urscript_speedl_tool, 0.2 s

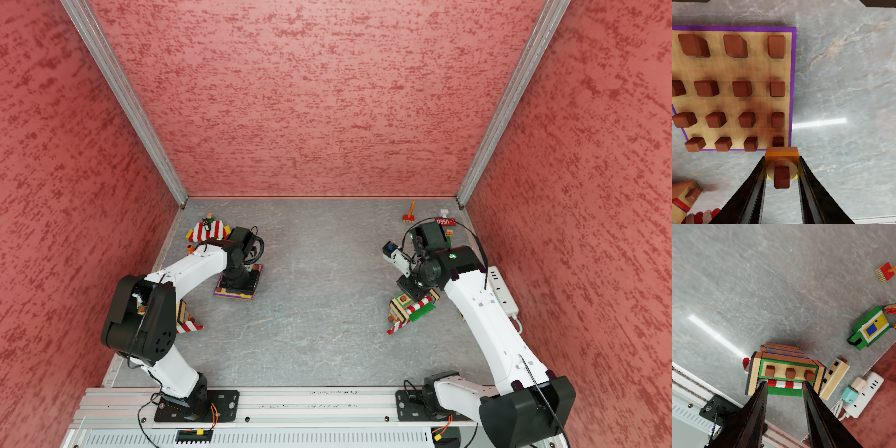R 200 701 372, -10 94 32, 71 -16 69, 37. L -265 843 421, 1 100 7, 99 0 -12, 30. Camera 893, 1 77 63, 100 -1 0

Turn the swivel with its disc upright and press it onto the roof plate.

speedl(in_tool([0.000, 0.000, 0.000, 0.00, 0.00, 0.00]), a=5) # right
rq_move(154) # right
speedl(in_tool([-0.004, 0.000, 0.026, -0.02, -0.01, 0.00]), a=5) # left
rq_move(206) # left
